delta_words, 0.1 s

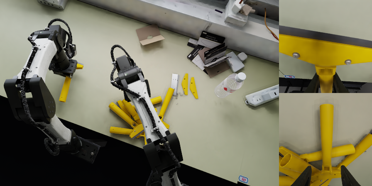R 3 837 186, 17 98 2, 97 -17 18, 49. L -319 861 279, -5 98 -21, 98 1 -19, 24. Camera 932, 0 97 22, 100 0 0

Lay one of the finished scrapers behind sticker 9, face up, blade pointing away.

R down 2 near 2 tipnear 1 open 1 L right 2 near 9 tipnear 2 cw 1 close 24
